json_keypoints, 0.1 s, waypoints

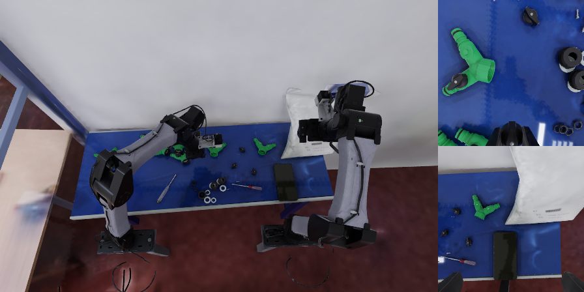R 277 -357 305, 46 0 -89, -2 -100 -1, 92. L 312 19 101, 1 -33 -94, -100 -8 1, 20. Camera -100 -39 951, 46 -1 -89, -3 -100 0
{"right": {"points": [222.3, -357.1, 411.3, 278.4, -301.2, 305.2, 276.3, -413.2, 304.1]}, "left": {"points": [309.8, 58.5, 214.0, 291.8, 17.0, 101.2, 331.3, 20.3, 100.6]}}

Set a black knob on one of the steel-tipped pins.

{"right": {"points": [222.2, -357.1, 411.4, 278.3, -301.1, 305.2, 276.2, -413.1, 304.2]}, "left": {"points": [313.8, 139.3, 222.3, 302.5, 103.1, 107.1, 336.9, 113.2, 106.1]}}
